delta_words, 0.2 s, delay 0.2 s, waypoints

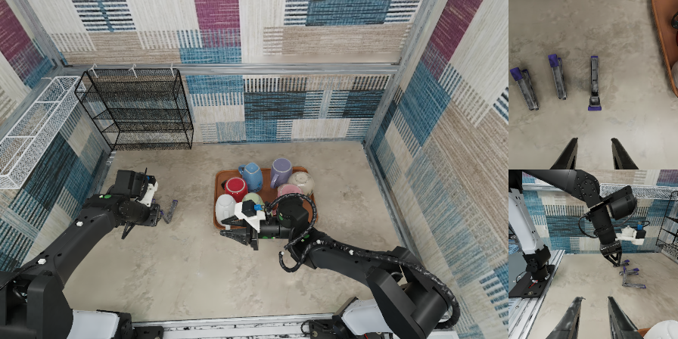R -86 653 340, -100 6 4, 4 0 100, 28. L -332 757 436, 5 91 42, 99 0 -12, 35. Camera 883, -1 77 64, 100 2 0

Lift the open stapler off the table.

R right 0 tipright 1 open 1 L right 1 down 26 away 4 tipaway 26 tipright 4 open 1
